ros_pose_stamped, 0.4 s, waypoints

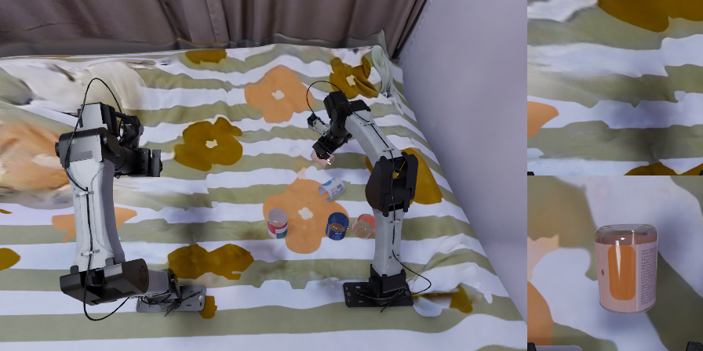R 474 -209 118, 24 3 -97, 65 -74 14, 87. L 276 352 298, 45 -1 -89, -1 -100 1, 92. Camera -156 39 899, 55 -1 -83, -2 -100 0
right_pose: {position: {x: 0.4742, y: -0.2088, z: 0.1183}, orientation: {x: 0.926, y: 0.357, z: 0.117, w: 0.031}}
right_gripper: {position: 0.0868}
left_pose: {position: {x: 0.2765, y: 0.3518, z: 0.2984}, orientation: {x: 0.973, y: -0.006, z: 0.232, w: 0.005}}
left_gripper: {position: 0.0922}

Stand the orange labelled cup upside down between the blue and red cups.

right_pose: {position: {x: 0.4957, y: -0.2105, z: 0.1109}, orientation: {x: 0.914, y: 0.386, z: 0.120, w: 0.022}}
right_gripper: {position: 0.0878}
left_pose: {position: {x: 0.2765, y: 0.3518, z: 0.2986}, orientation: {x: 0.973, y: -0.006, z: 0.232, w: 0.005}}
